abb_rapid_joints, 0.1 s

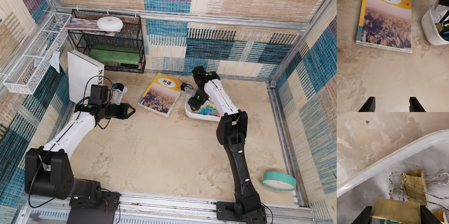R joints 20 151 146 -78 -2 -35, 496 -113 50, 9 9 -99, 82 -57 2, 52. L joints -3 81 57 -27 28 -3, 365 204 167, 52 -49 -70, -30 -87 38, 38. Camera -99 0 928, 52 3 -85, 8 -100 1
T_ROB_R: MoveAbsJ [20.4,150.7,146.4,-77.9,-2.3,-34.9], vmax, fine, tool0;
T_ROB_R: g_MoveTo 51.7;
T_ROB_L: MoveAbsJ [-3.2,81.1,57.1,-26.6,27.7,-2.7], vmax, fine, tool0;
T_ROB_L: g_MoveTo 38.3;

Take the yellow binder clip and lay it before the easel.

T_ROB_R: MoveAbsJ [20.4,152.8,150.2,-80.8,-2.6,-34.7], vmax, fine, tool0;
T_ROB_R: g_MoveTo 38.0;
